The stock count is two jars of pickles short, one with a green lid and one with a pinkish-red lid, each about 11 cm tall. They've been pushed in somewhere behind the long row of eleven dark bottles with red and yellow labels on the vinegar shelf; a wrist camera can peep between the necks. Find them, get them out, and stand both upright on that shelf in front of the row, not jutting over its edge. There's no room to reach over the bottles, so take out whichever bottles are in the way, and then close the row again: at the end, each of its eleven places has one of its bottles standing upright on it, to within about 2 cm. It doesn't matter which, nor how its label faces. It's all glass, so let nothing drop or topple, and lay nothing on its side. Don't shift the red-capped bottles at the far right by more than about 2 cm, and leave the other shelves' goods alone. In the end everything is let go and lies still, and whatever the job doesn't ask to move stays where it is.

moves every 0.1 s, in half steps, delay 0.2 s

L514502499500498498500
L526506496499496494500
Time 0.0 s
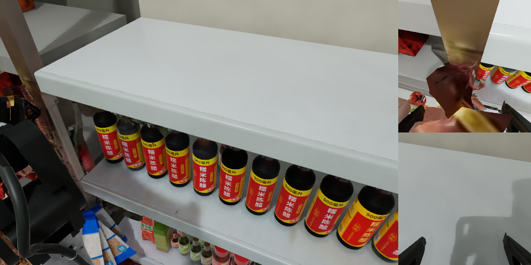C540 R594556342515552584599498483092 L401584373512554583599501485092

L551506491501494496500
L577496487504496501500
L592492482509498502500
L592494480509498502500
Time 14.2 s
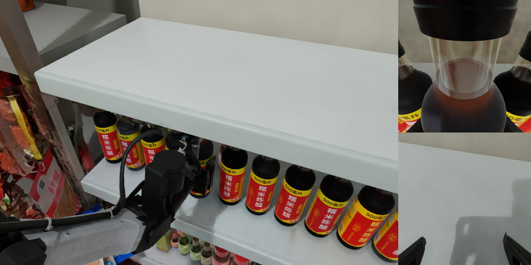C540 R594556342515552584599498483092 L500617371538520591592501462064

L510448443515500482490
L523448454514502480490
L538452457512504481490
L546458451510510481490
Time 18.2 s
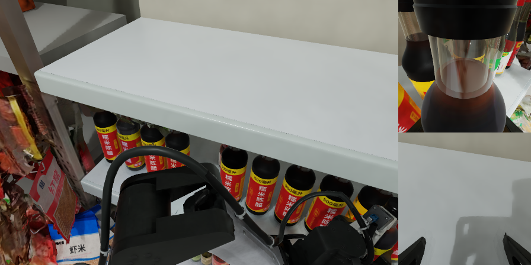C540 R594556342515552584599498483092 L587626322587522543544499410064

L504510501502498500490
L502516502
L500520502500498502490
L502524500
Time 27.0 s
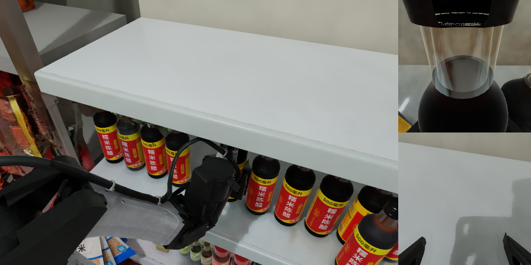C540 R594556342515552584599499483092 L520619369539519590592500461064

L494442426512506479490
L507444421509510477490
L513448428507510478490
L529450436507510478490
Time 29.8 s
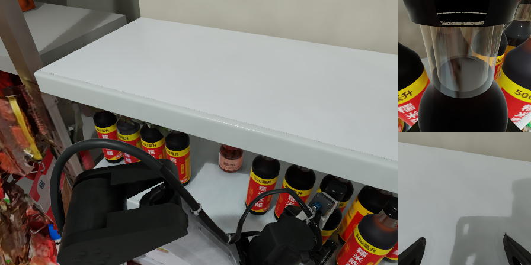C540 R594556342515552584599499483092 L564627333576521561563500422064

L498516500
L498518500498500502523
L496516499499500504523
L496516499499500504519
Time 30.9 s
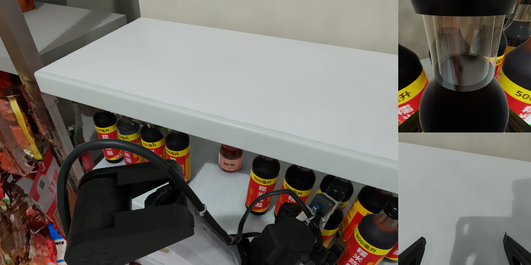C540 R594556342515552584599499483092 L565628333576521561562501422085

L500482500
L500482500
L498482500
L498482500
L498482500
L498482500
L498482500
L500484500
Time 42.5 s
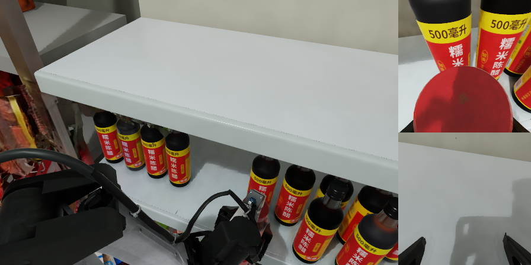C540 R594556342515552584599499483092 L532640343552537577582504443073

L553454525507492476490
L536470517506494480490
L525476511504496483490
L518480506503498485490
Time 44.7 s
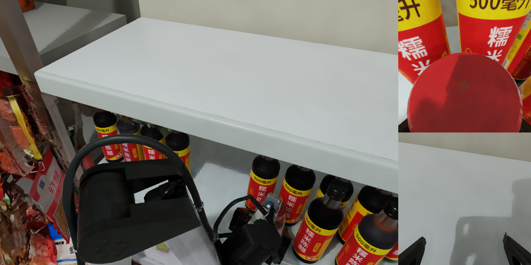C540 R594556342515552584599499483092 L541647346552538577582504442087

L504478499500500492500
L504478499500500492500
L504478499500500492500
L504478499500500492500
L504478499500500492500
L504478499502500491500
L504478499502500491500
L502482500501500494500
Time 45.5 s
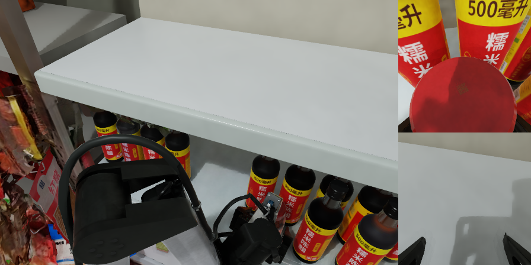C540 R594556342515552584599499483092 L542646346553537576581503442087

L502484500501500494500
L502484500501500494500
L502488500
L502488500
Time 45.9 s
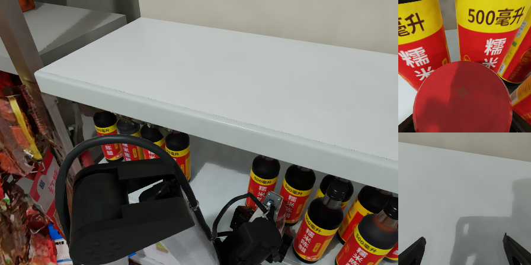C540 R594556342515552584599499483092 L542645346553536576581503442087

L500488500
L502488500
L502488500
L500488500
L502488500
L502488500
L502488500
L500488500
L502488500
L500488500
L500490500
L500490500
L500490500
L500490500
L494486489
L485482479
L475480471
L467490462
L458498460
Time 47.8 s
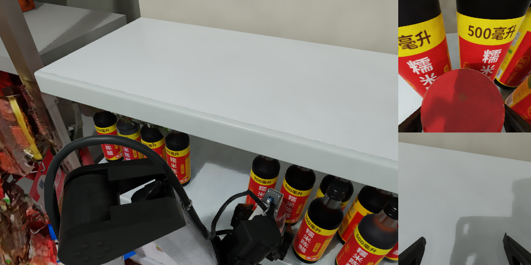C540 R594556342515552584599499483092 L542642345555534576581501442087

L456498459
L449498464498498502500
L444498469498502502500
L436500477499504504500
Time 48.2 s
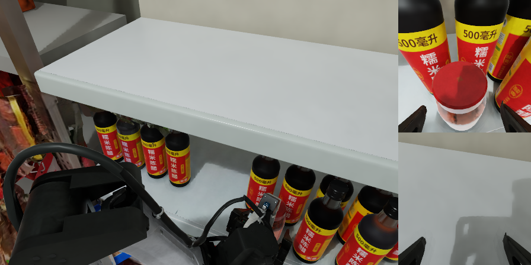C540 R594556342515552584599499483092 L538638339556534576580500441087

L432504480497508505500
L427506494497510505487
L424506509499510506487
L424508527499506506493
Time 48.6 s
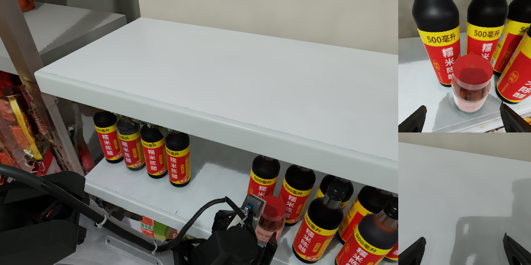C540 R594556342515552584599499483092 L529635336558534574579499439085

L427510532500504508500
L446516524498506509500
L448518524498506509500
L445520529498504509500
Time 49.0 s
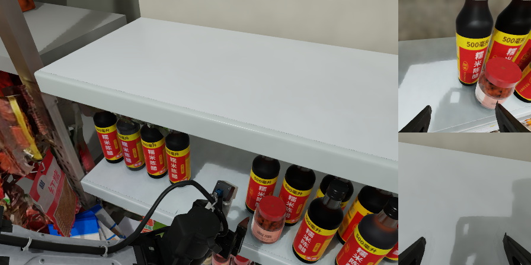C540 R594556342515552584599499483092 L517632343556533576581498441075

L457522518498504509500
L459520517497504507500
L450520523497502507500
L459520517497502507500
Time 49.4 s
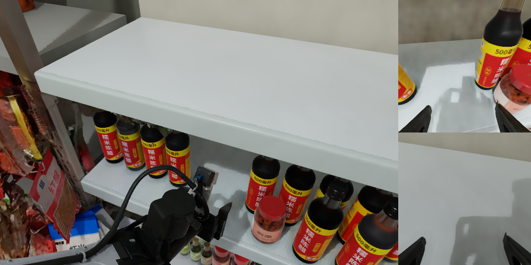C540 R594556342515552584599499483092 L508630350553533578583499444075

L460520513499504504500
L451520519499504504500
L462522513
L465522508497506505500
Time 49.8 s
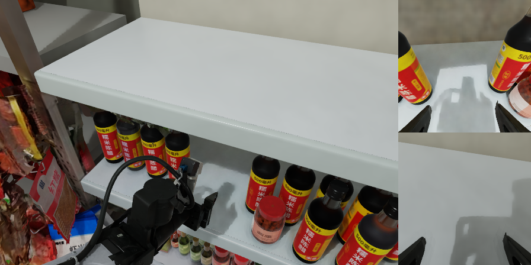C540 R594556342515552584599499483092 L499628356549531582586499449075

L456518512498504502500
L437514522500500500500
L439510522502502500500
L469510507502508500500
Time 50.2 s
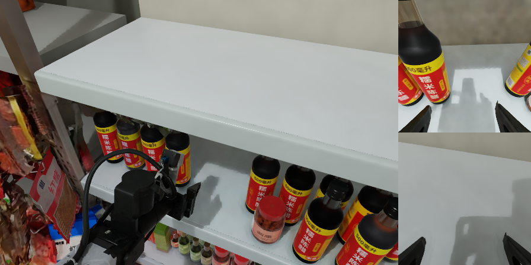C540 R594556342515552584599499483092 L489627362544529585589499454075

L471510506500508500500
L458504513502504498500
L462504513
L462496514504506499500
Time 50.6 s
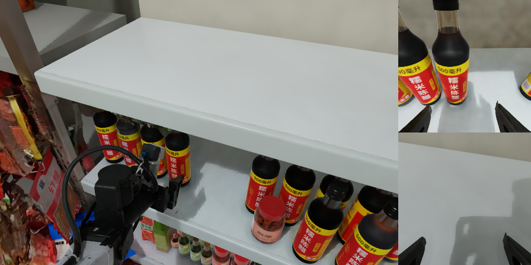C540 R594556342515552584599499483092 L478625366541526587591499458075

L454484523508506498500
L454482524508504498500
L461484527506506499500
L467488528506506499500
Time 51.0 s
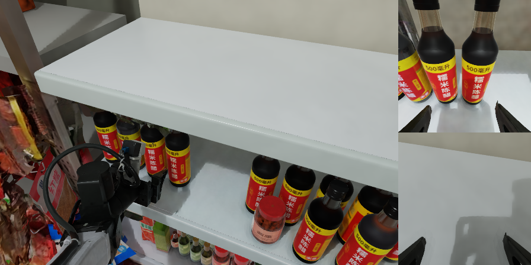C540 R594556342515552584599499483092 L468625370537525589593499462075

L468486530506506499500
L475490524504506499500
L488494513504506499500
L501496514504506499500
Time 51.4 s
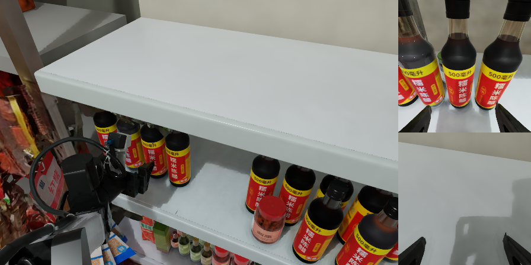C540 R594556342515552584599499483092 L460624375536523590593498463075

L510502518
L511504520
L511504520
L511504520
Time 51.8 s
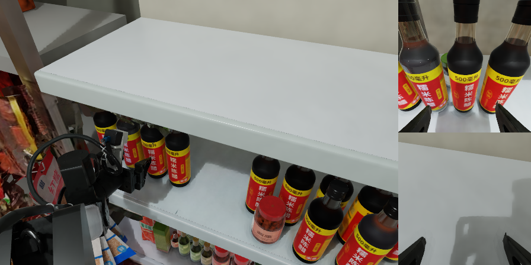C540 R594556342515552584599499483092 L459623378537521590593499462075

L511504520
L511504520
L510502516498500500500
L506502511
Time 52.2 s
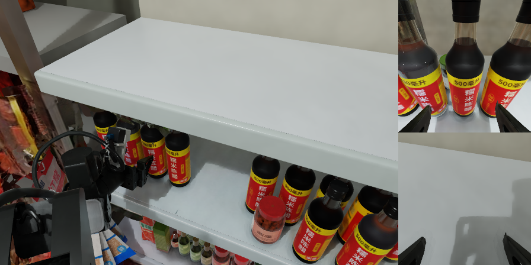C540 R594556342515552584599499483092 L460624380538521590592499461075

L504502507
L505506505
L505506505
L505504505
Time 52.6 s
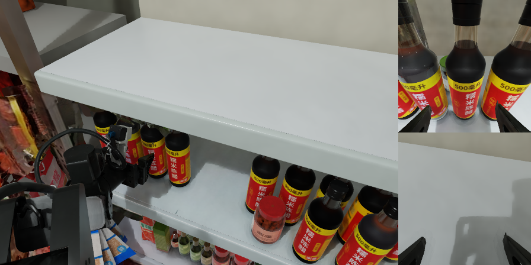C540 R594556342515552584599499483092 L460623381538521590592500461075

L507504503
L507504503
L507504503
L507504503
L507504503
L505504503
L502504502
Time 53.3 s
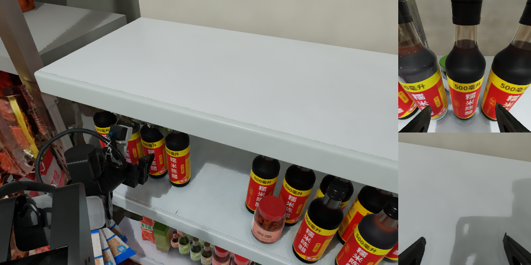C540 R594556342515552584599499483092 L460624382538521590592500461075

hold
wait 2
L507506515498500498500
L515510530
L517512541
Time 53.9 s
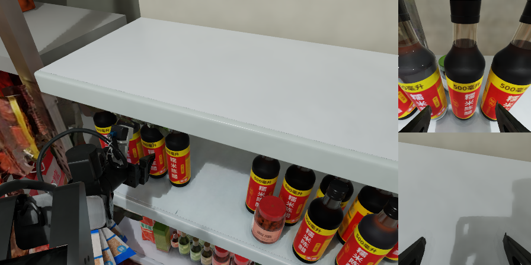C540 R594556342515552584599499483092 L461624382538522590592499461075

L516510546
L513510542
L510508537
L507506533
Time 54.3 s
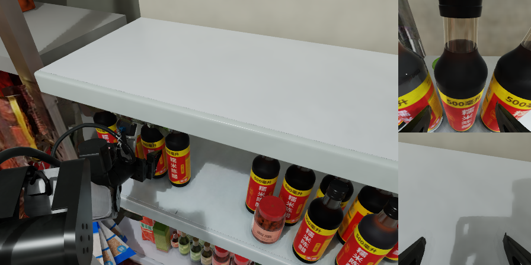C540 R594556342515552584599499483092 L465626388540523589591499460075

L507504533
L509504533
L509506531
L505504521
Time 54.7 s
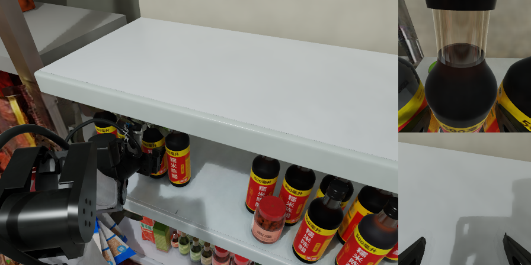C540 R594556342515552584599499483092 L467628394539523589592498460075

L501502512
L501498504500498500460
L500498502502500500460
L500498502502500500460
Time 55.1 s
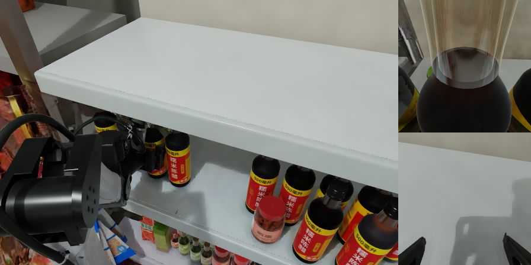C540 R594556342515552584599499483092 L468629397538523589592498461070

L502498500500500498460
L502498500500500500460
L501460506510502500490
L502424510520504500490
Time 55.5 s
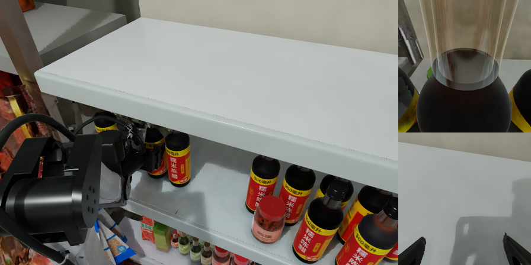C540 R594556342515552584599499483092 L468629397538523589592498461064

L497400507527502500490
L490378500535502502490
L489378494535502502490
L490380490535502502490
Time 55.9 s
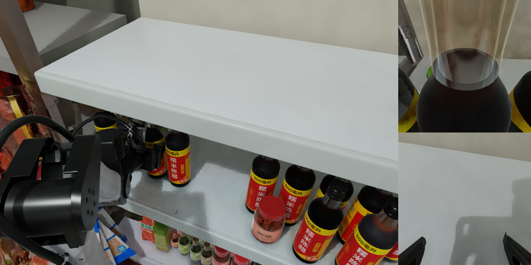C540 R594556342515552584599499483092 L468628397538525589592497461064

L488390482531502501490
L489402478527500502490
L490412472525500503490
L489420468525500503490
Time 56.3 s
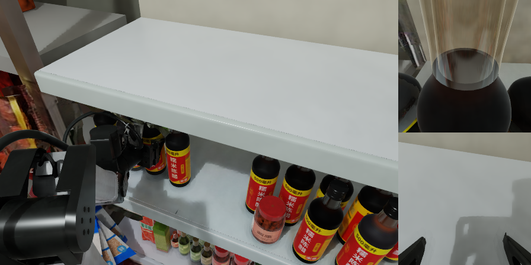C540 R594556342515552584599499483092 L467623396537522590593498462064

L484426465525498503490
L484428463523496503490
L484430456523496503490
L484432454525494503490
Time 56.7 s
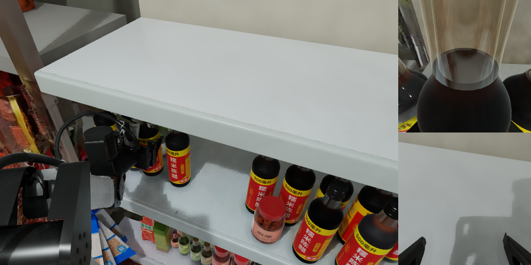C540 R594556342515552584599499483092 L465620391535522591593499464064

L485434450525492503490
L490438445523492503490
L505440439523496503490
L519438436525500503490
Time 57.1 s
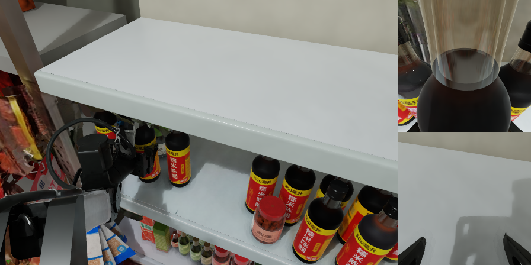C540 R594556342515552584599499483092 L464619384532522592594499467064

L538436438525504501490
L556438438525506501490
L546440457524506499490
L546440467524506497490
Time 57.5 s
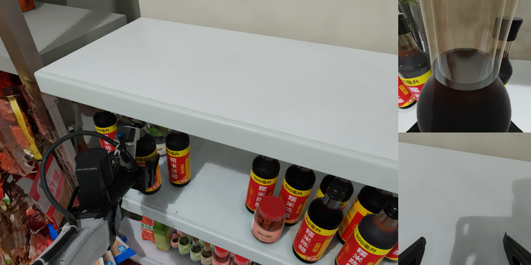C540 R594556342515552584599499483092 L467618373531522592595499468064

L549442473521504495490
L542448476521504495490
L548446483521504493490
L551446491521502491490
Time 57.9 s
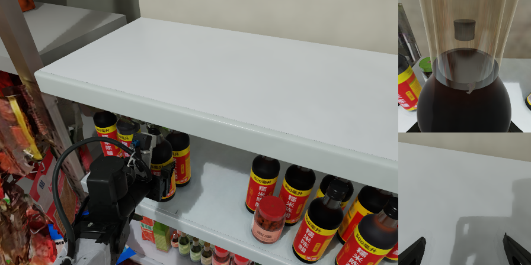C540 R594556342515552584599499483092 L478617367538520590592499461064

L566446500521500491490
L572446511518500488490
L542450515516494488490
L536444525516488488490
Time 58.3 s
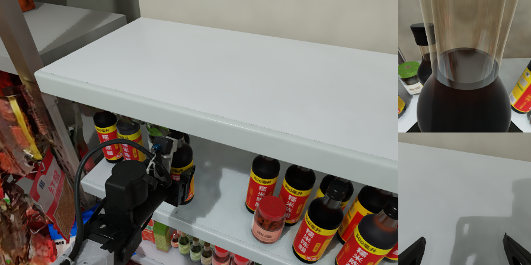C540 R594556342515552584599499483092 L491617364545519587589500454064

L547424535521486485490
L541416530523490485490
L549410534522488481490
L557398543526486478490
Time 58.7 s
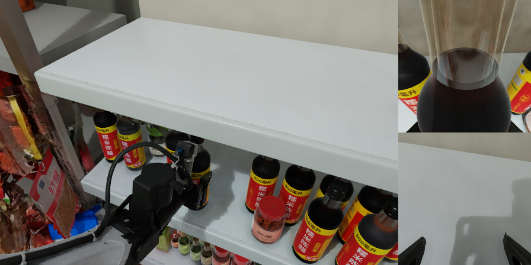C540 R594556342515552584599499483092 L500623365545525586589500453064

L550396540526488478490
L554404539523486476490
L559416542522484477490
L547418537520486479490
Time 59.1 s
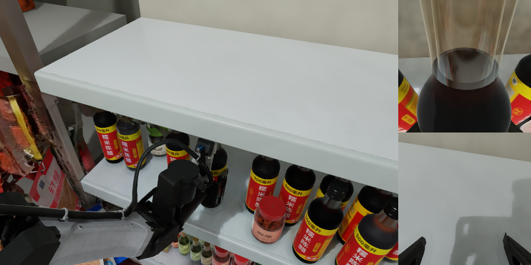C540 R594556342515552584599499483092 L509623368544524586589500455064

L540422534520486479490
L536424535522486477490
L538428535522486477490
L536430531520488477490
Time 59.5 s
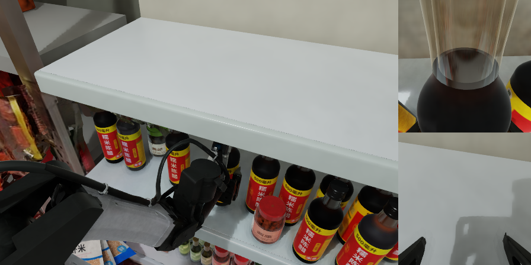C540 R594556342515552584599499483092 L517625371541525588590501457064

L521450522515490482490
L510464518513492487490
L503470514512494489490
L500478510508496492490
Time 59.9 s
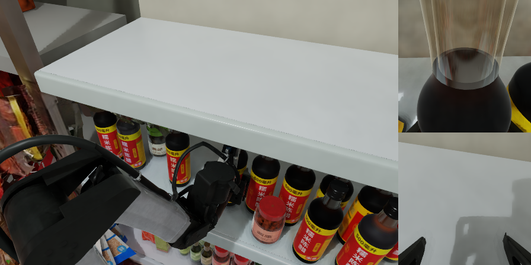C540 R594556342515552584599499483092 L521628372539525589591501459064

L499488506507496494490
L497494505505496497490
L497502503502498498490
L494506499
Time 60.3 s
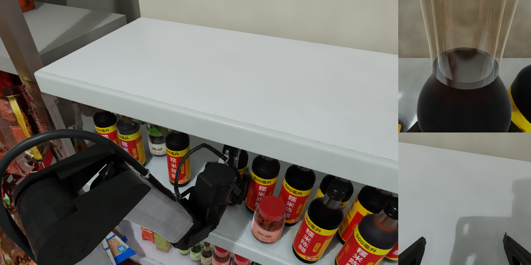C540 R594556342515552584599499483092 L522629373539523589592500460064

L496510499500498502490
L496510499500500502514
L493510497500500502512
L493510497500500502511
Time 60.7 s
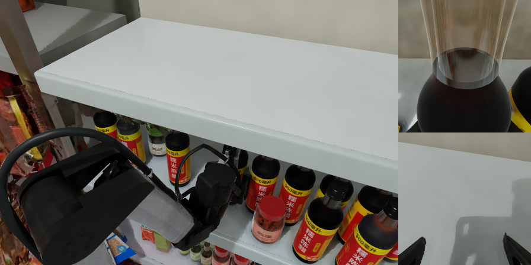C540 R594556342515552584599499483092 L522629373538522590592500461064

L493510497
L493512495
L493512495
L493502497
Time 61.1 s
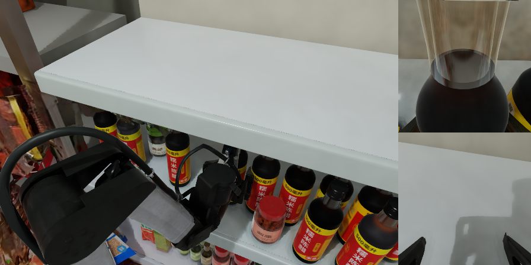C540 R594556342515552584599499483092 L522628374538521590592499461075

L493494495
L493494497
L496486499
L498486498
L498486498
L498486498
